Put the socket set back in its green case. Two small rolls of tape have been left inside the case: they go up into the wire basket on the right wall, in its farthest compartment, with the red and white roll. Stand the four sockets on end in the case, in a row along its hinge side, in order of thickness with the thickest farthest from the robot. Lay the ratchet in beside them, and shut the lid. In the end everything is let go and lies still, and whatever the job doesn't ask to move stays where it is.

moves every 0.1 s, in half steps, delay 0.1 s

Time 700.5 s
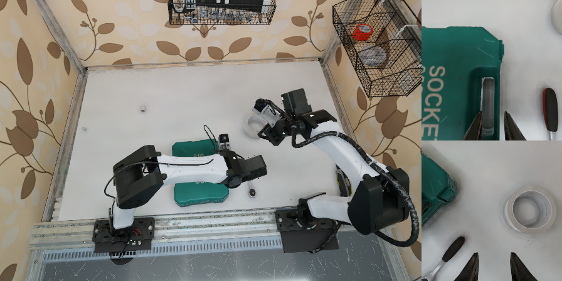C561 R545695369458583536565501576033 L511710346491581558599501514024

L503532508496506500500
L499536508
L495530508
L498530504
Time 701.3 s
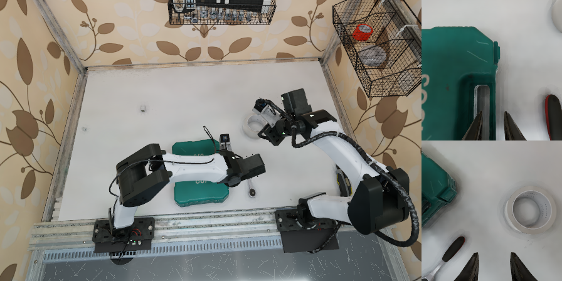C561 R545695369458583536565501576033 L511715348492580559599501512024

L496528496
L496524496
L498520498
L496518498
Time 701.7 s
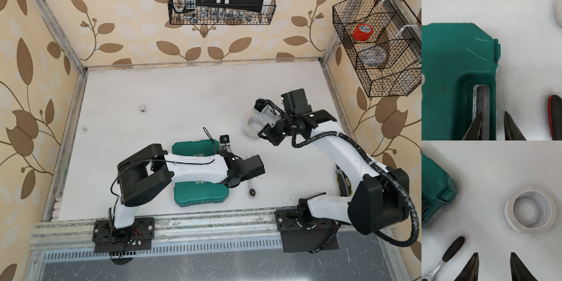C561 R545695369458583536565501576033 L511716348492580559599500512024

L496518496
L494518496
L496516496
L498510498
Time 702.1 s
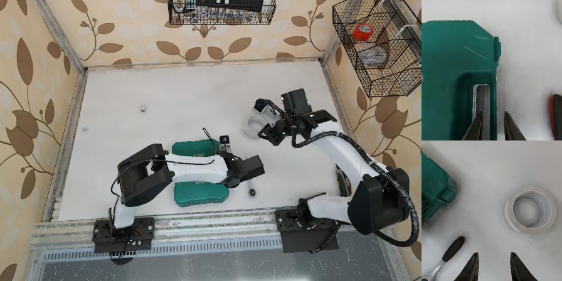C561 R545695369458583536565501576033 L511718347492581558599501511024

L500504498
hold
hold
hold
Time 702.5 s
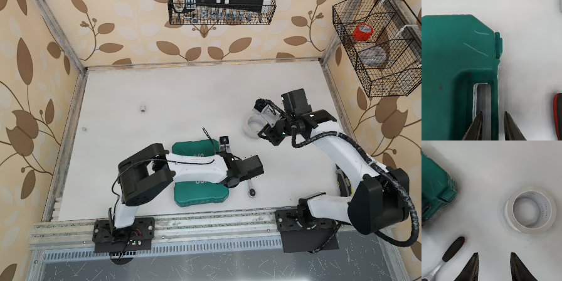C561 R545695369458583536565501576033 L511718347492582557599501511024

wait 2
L500498500502500500495
L500498500502500500495
L500498500502500500491
L500498502502500500491
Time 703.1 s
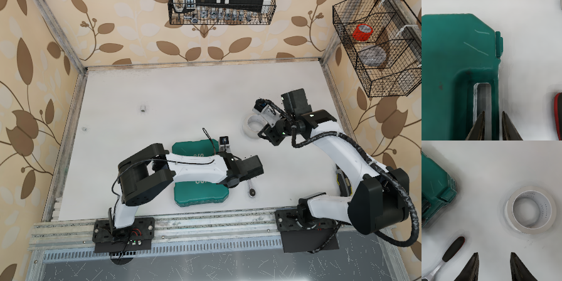C561 R545695369458583536565501576033 L511719347492582557599502511017

L502498502502500500492
L502498500502500500494
L498498500500500500495
L498498500500500500495
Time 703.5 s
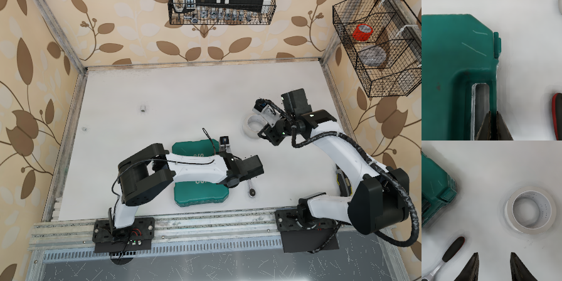C561 R545695369458583536565501576033 L511718347493582557599501511007

L498498500500500500495
L498498500500500502495
L498498500500500502495
L506494500500500494506
L514490503501500488500
L516478503502502478500
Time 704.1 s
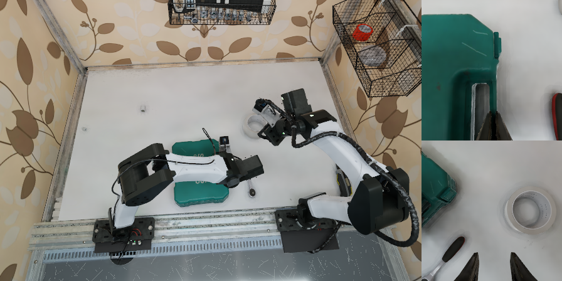C561 R545695369458583536565501576033 L511718347493582557599500511006

L518468501502502470500
L520448501503502460500
L524428504504502452500
L516408503504502442500
